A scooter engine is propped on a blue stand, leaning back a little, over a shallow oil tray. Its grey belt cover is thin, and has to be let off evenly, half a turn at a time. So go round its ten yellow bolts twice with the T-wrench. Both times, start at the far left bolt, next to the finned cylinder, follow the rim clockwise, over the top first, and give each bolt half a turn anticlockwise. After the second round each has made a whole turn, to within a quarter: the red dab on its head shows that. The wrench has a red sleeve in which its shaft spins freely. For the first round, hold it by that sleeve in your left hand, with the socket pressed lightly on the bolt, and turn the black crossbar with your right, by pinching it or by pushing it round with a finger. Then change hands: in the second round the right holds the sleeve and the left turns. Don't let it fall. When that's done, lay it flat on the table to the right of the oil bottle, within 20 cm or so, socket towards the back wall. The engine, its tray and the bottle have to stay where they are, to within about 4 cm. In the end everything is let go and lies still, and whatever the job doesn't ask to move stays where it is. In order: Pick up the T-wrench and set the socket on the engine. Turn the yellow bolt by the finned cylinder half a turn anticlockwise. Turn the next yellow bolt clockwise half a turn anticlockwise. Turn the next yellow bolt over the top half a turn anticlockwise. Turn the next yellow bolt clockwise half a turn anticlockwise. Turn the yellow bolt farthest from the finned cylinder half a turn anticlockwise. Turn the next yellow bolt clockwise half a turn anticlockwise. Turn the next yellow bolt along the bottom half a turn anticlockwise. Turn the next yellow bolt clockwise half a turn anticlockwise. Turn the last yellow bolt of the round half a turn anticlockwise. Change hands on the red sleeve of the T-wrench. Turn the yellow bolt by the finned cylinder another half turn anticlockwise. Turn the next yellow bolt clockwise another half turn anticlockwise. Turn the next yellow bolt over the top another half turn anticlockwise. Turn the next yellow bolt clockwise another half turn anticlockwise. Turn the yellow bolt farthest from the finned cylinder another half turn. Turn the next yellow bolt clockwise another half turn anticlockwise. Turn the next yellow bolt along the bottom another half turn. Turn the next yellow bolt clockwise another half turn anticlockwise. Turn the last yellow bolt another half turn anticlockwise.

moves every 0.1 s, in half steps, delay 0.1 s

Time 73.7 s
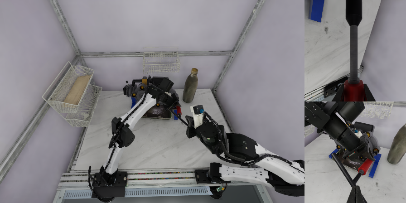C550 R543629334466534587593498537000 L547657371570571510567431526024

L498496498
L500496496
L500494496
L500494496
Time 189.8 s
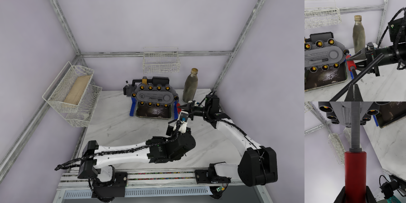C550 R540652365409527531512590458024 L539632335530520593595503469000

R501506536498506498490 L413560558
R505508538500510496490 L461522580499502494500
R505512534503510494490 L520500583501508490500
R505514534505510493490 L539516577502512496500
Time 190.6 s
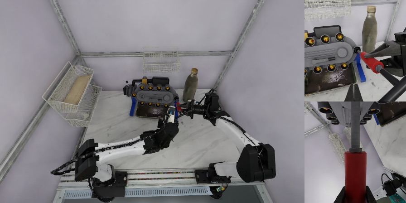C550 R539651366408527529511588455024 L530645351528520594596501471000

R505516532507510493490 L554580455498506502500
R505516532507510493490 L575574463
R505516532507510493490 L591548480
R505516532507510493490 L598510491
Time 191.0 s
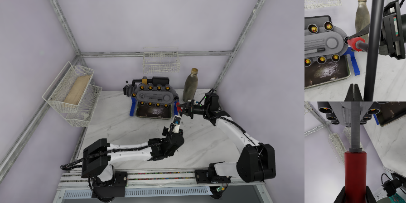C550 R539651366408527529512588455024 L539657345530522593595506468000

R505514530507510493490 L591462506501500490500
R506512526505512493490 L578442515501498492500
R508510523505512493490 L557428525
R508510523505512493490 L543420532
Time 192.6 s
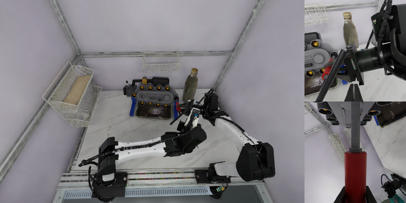C550 R539652366408527530512589457024 L553635337535521591593504464000

R504490453510500501490 L411474470500490498500
R503490464508500499490 L421486489500490500500
R502496474 L449502495498494504500
R498502476 L468514499499496506500
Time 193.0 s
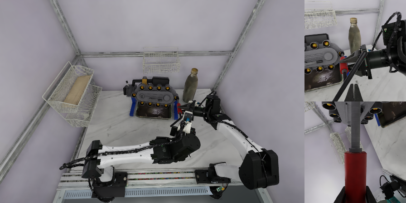C550 R540651363409526533512591461024 L543629334532519593594500467000

R498504474 L482514500499498506500
R498502474 L484514499
R498504474 L486512499
R496502476 L486512499
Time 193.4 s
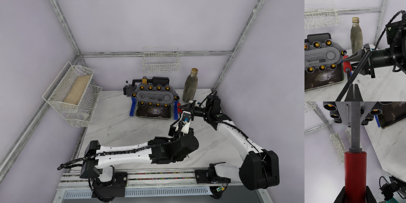C550 R540651363409526534512592462024 L542630334531520593595501468000

R496502482 L486508499
R497502490 L490500501
R497504492 L492496501
R497502492 L496496500
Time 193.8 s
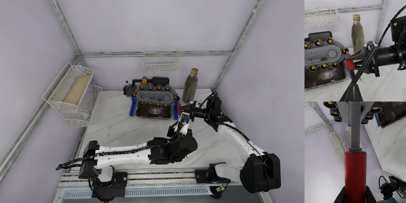C550 R540651361409526533512592462024 L540631333531521593595503468000

R497502494
R497502494
R500502496
hold
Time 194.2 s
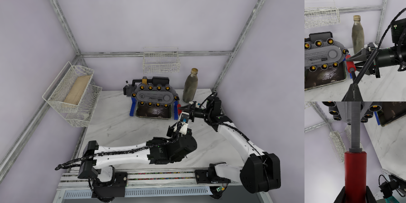C550 R540651361409525532512592462024 L540631333531520593595502468000

hold
hold
hold
hold
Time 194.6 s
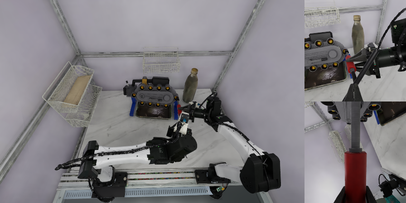C550 R540651361409525532512591461024 L540631333531520593595503468000

R498502502506504497490 L490510499
R496504504511506493490 L480520496
R480520498511504489490 L459536490
R463532495513502485490 L444540485
R443554489510498479490 L434544482499500492500
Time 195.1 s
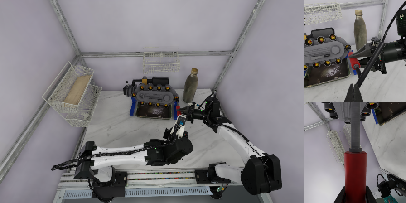C550 R537654358409528530516591462024 L533639332529523593595507468000

R431566488508496477490 L436542480499500490500
R431564492506494477490 L452530484499500488500
R438566500502494480490 L467524487499500490500
R462548520501500486490 L487508493499500490500
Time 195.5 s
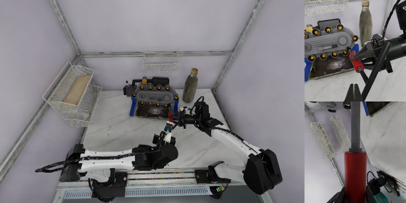C550 R524663351410537521528589463024 L523646329530523593595506468000

R481528532501504492490 L498500496499500492500
R493510535500506498490 L504494498501500492500
R495498533500506500490 L506494497501500494500
R497490530 L506494497
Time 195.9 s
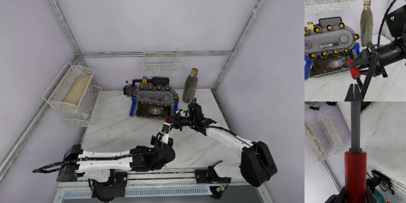C550 R522670351411542518532585459024 L522647329530523593595505468000

R497486528504506502490 L506494499
R497482528504506504490 L506494499
R497482528504504504490 L504496500
R497482528506504501490
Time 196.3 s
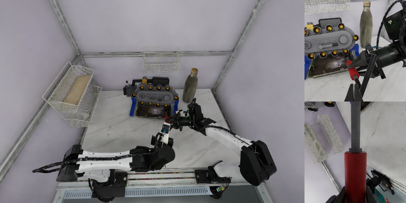C550 R522670351411542518532585459024 L522646329530522593595503468000

R494482527506504501490
R494484523506504501490
R497490514
R499496510
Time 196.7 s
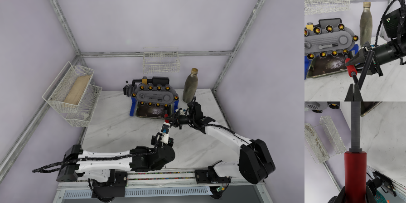C550 R522668353411541519531586460024 L522646329531522593595502468000

R501500506
R500500504
hold
hold
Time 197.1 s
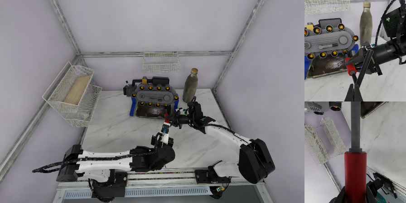C550 R522668354411541520531586460024 L522646329531522593595502468000

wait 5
R503496506
R505494514500502502490
R504496518
R503502514
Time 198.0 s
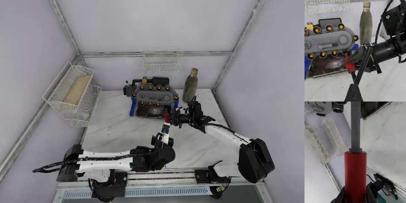C550 R522667356411541522530587460024 L522646329530522593595503468000

R501506510498500500490
R499504510
R501500508
R500498504
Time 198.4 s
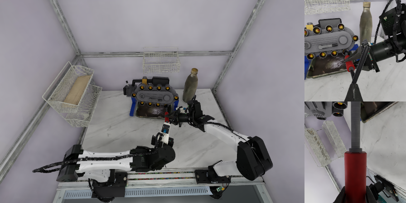C550 R522668358412542522530586459024 L522646329531522593595502468000

hold
hold
hold
hold
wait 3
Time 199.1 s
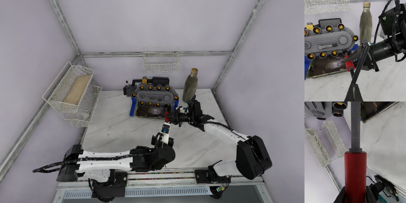C550 R522668358412541522530586459024 L522646329531522593595502468000

hold
hold
R499504506498500498490 L468532501
R497508510 L438562500
R497510516496502498490 L419588510
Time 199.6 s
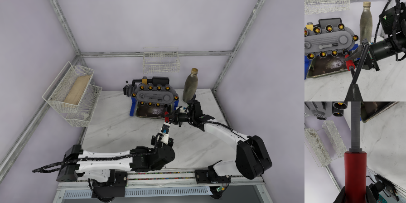C550 R522668358411541521530586459024 L519650328530522593595505468000

R500512520 L421584519
R502512524500506496490 L462552546499500490500
R503512532501510494490 L500528564499502488500
R504512524501508494490 L529514574499506488500
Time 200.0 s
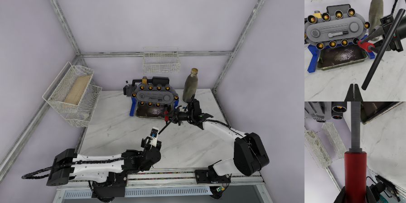C550 R521669360411542521530585457024 L508662334527523594596506471000

R504512524503508494490 L539518573501508490500
R504512524503508494490 L542528536501510492500
R504512524503508494490 L540532502501510490500
R504514524503508494490 L552534477503510488500
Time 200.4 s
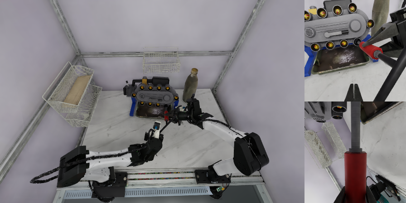C550 R521669360412542521530585456024 L513667343526525593596507471000

R504514524505508493490 L559542466501506490500
R504514524505508493490 L576534471501504490500
R504514524505510493490 L585516480501502488500
R504514524505510493490 L590474498500498482500
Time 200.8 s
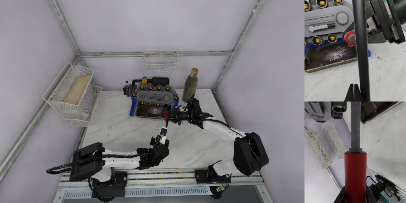C550 R521669360412542520530585457024 L524676338529525592594511468000

R504514524506510495490 L591452506500500480500
R504512522504508496490 L576434515501500484500
R504514522504508496490 L560428523499500488500
R504514524505510493490 L537422531499500492500
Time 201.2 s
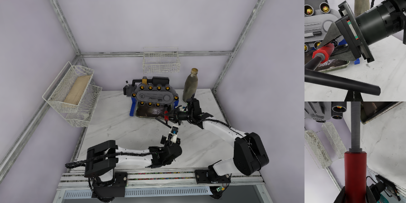C550 R521669360412542520530585456024 L538667340530522593595505468000

R504514524505508493490 L519420536
R503512514504506496490 L490424541
R501510506504504498490 L468424547
R503510506 L448432541
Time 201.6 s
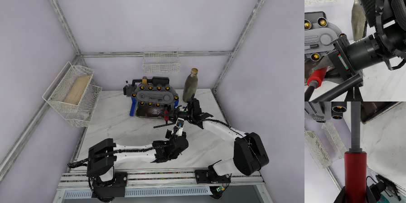C550 R521668361412542521530585456024 L541657344531523592594504467000

R503510506504504498490 L435436536
R503510506504504496490 L440454526
R503512508506504495490 L451474517
R502510502506502495490 L476500484
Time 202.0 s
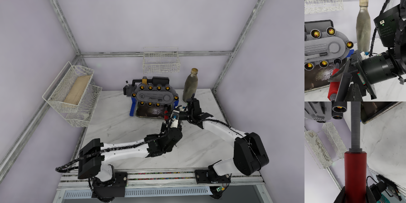C550 R521668361411542521529585456024 L534648348532522592594502467000

R502508496504500498490 L496512456
R500504482504498500490 L485508421
R501500468504494500490 L470500394
R502498458506494501490 L443494409498494496500
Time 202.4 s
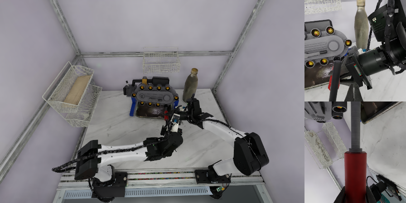C550 R521669360411542521530585456024 L535649337534523591593505464000

R503492447506494501490 L424488437499490494500
R506490451506496501490 L425498467500488496500
R506492461 L434510484498488500500
R503500472 L457514494498492502500
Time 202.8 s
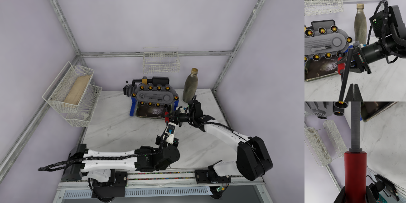C550 R522667357411540522529587460024 L527645328533521592594502465000

R502504476 L474516496
R502508474 L480516500
R502508474 L484514499
R502508474 L484512499
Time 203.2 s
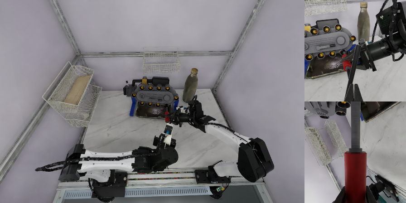C550 R522667357411540523529587461024 L525646327531522592594504467000

R500504478 L488506499
R498502482 L494502501
R497502486
R499506490
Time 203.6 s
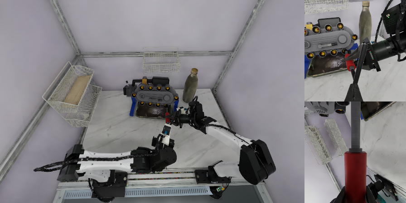C550 R522667355411540523529588462024 L523647327530522593595503468000

R499506492
R499506494
R499504494
R500502496
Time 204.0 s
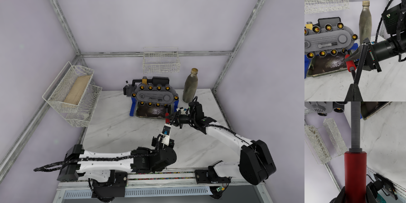C550 R523667354411540522530587461024 L523647327530522593595503468000

hold
hold
hold
hold
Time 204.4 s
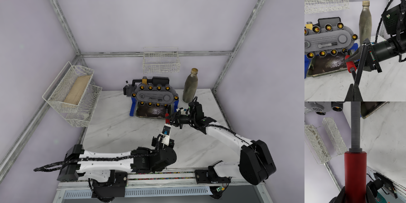C550 R522667354411540521530587460024 L523647327530522593595503468000

hold
R498504500498504496490 L484498503
R496508498493508493490 L469496507
R470506501493508491490 L443492511
R449502509495508488490 L425488517
R429492519499504490490 L430492521
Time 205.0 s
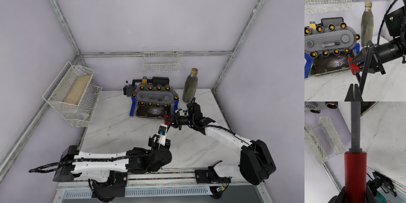C550 R519669350412544518534584458024 L515645328530521593595501469000

R419486534501504492490 L443498517
R444488543503506494490 L475506508499506508500
R468492545502508498490 L494514503497506510500
R488492543504506500490 L506514501497506510500
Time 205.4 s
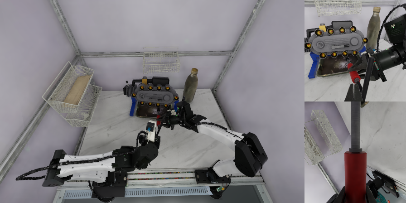C550 R508669351413547514538583459024 L507643330530520593595498470000

R492488541508504501490 L506514501497506510500
R493484537508504501490 L506512501497504508500
R495482533508504503490 L506510501499504508500
R495482529508504503490 L504508504499504506500
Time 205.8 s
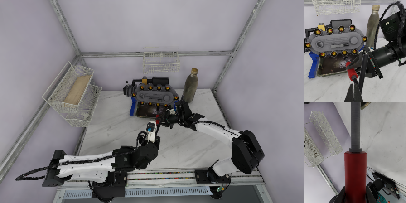C550 R507669353413547514538583458024 L508644330531521593595500469000

R494484527508504501490 L504506502
R494484527508504501490 L502504502
R494484527508504503490
R496486522506504501490
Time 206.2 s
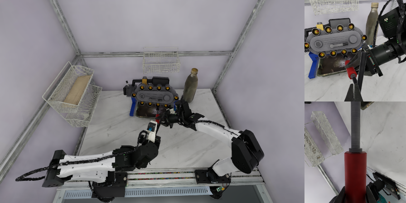C550 R507668354413547515537583459024 L508645330532522592594502467000

R500492518506504501490
R499494512
R499496508
R501498506
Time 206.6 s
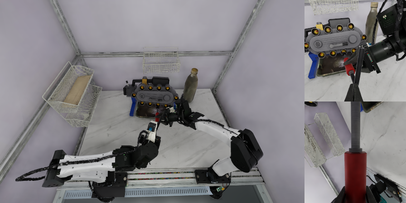C550 R507668356413546517536584460024 L508645330532522592594502467000

hold
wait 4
R503500506
R503498514500502500490
R503500516
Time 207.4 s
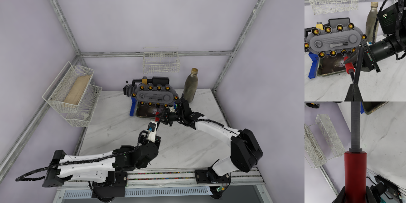C550 R507667357413546518536585460024 L508645330532522592594502467000

R501502512
R499506508498500498490
R499506510
R501502508
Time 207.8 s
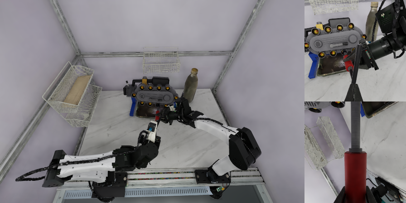C550 R507668359413546519536584460024 L508645330532522592594502467000

R502502504
hold
hold
hold
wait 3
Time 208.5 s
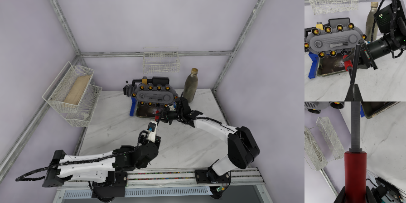C550 R507668360413546518536584460024 L508645330532522592594502467000

hold
hold
hold
R499502506498502500490 L470536499
R497504512 L438572498
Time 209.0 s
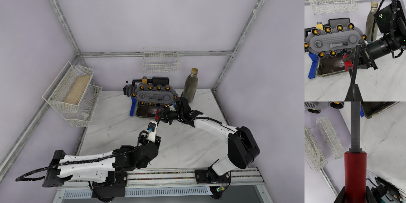C550 R507668360413546518536584460024 L507646330531522592595502467000

R496506520498504500490 L420594505
R496508524 L429582515
R499510530502508498490 L475546536501504494500
R501514538504512496490 L515522553501508494500
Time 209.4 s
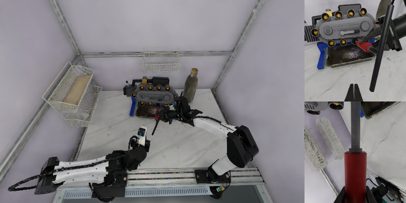C550 R506668361413547517536583458024 L492663333526523594596504472000

R501516538506512495490 L544502566501510492500
R501516534506510495490 L554506567501514494500
R501516534508510497490 L559510531503516492500
R501518534508510497490 L560508496507516489500
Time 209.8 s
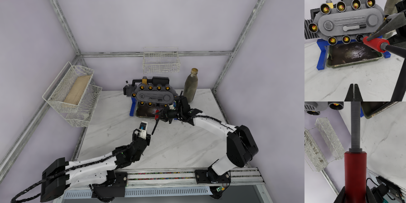C550 R506668361413547517536582457024 L495670345524527593596506474000

R501518534508510497490 L574506473507514487500
R501518534508510497490 L585514466505510491500
R501518534508510497490 L594498477505504491500
R501518534508510497490 L601472489505500486500
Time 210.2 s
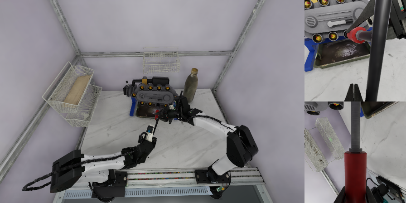C550 R506668361413547517537583457024 L506677340529528592594510468000

R501518534508510497490 L603430505506498481500
R501518534508510497490 L598410513506500479500
R501518534508510497490 L574396523505500484500
R503518534508510497490 L555396527501500490500
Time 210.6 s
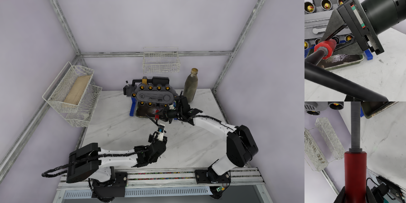C550 R506668362414547517536583457024 L521667343530523593595504468000

R503514530508510497490 L523408530
R504512526506510497490 L501412536
R505512528508510497490 L471416539
R504512526508510495490 L447412535
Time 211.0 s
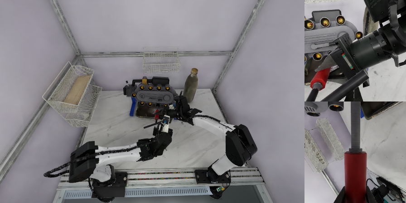C550 R506668362413547517536583457024 L523656348529524593595503469000

R504510520506508497490 L424424527
R503508512506504497490 L411438520
R503510512506504497490 L420470507
R503510512506504497490 L420504501
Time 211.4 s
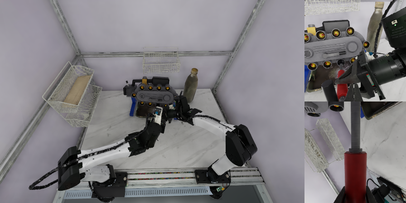C550 R506668362413546517535583456024 L511645352532521592595498468000

R503510512506504497490 L445528497499500510500
R503510512506504497490 L467534495497502510500
R503508506506502497490 L496516478497502510500
R502506502506500499490 L512498461497502508500
